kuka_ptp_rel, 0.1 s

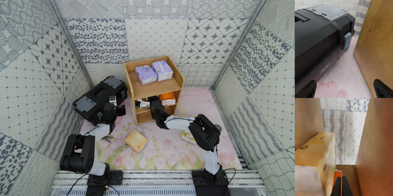R joints 46 117 73 44 38 -91, 470 29 238, 99 14 -1, 1 1 100, 0. L joints -6 84 38 22 -5 -6, 427 274 153, 90 -2 -43, 1 -100 8, 91. Camera -118 57 900, 64 0 -77, 0 -100 0

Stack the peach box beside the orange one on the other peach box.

R: PTP_REL {A1 -0.01, A2 -0.05, A3 -0.02, A4 -0.01, A5 0.00, A6 0.00}
